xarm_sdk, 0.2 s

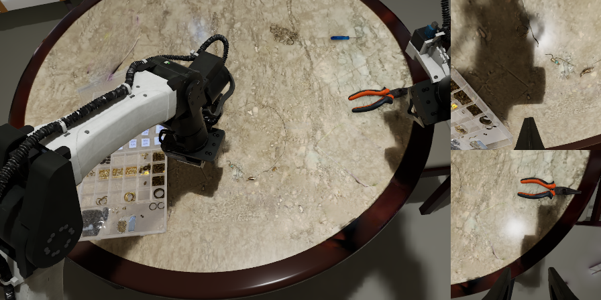R 420 -287 167, 39 14 -91, 34 -94 0, 40. L 363 106 77, 2 -2 -100, -29 -96 2, 0. Camera 10 -17 727, 50 10 -86, 5 -99 -9
right.set_servo_cartesian([420.4, -287.3, 167.5, 179.8, -24.3, 20.0])
right.set_gripper_position(364)
left.set_servo_cartesian([362.6, 106.3, 76.8, 179.1, -1.3, -16.9])
left.set_gripper_position(0)

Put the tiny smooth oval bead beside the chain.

right.set_servo_cartesian([420.3, -287.2, 167.7, 179.8, -24.3, 20.1])
right.set_gripper_position(365)
left.set_servo_cartesian([357.7, 146.9, 83.3, 179.0, -1.2, -8.6])
